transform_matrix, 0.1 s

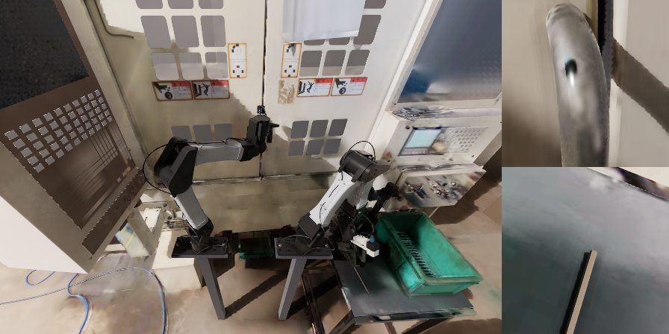R -16 -426 75, -72 -25 -65, -40 91 10, 51. L 379 -34 465, 99 -6 -11, -6 -100 0, 12. Camera -408 -1 869, 78 1 -62, 1 -100 0
right matrix: -0.562 -0.403 -0.723 -0.016 -0.336 0.909 -0.246 -0.426 0.756 0.104 -0.646 0.075; gripper: 0.051
left matrix: 0.107 -0.065 0.992 0.379 -0.011 -0.998 -0.064 -0.034 0.994 -0.004 -0.107 0.465; gripper: 0.012

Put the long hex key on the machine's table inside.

right matrix: -0.558 -0.303 -0.772 -0.024 -0.199 0.953 -0.230 -0.436 0.806 0.025 -0.592 0.064; gripper: 0.050
left matrix: 0.097 -0.065 0.993 0.386 -0.010 -0.998 -0.064 -0.035 0.995 -0.003 -0.098 0.472; gripper: 0.000
